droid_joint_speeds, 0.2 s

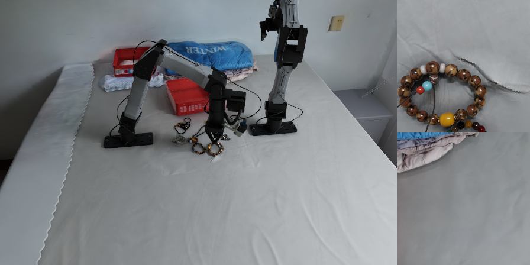R joints -13 78 99 -84 -7 -11, 277 -353 301, 47 2 -88, -1 -100 -2, 92. L joints -109 111 87 -66 0 3, -116 -33 72, 0 1 -100, -93 37 0, 31. Camera -1049 153 856, 78 -10 -62, -13 -99 0

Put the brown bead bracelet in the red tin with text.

[0.00, 0.00, 0.00, 0.00, 0.00, 0.00, 0.00, -0.08, 0.08, -0.25, 0.33, 0.01, 0.36, 0.68]
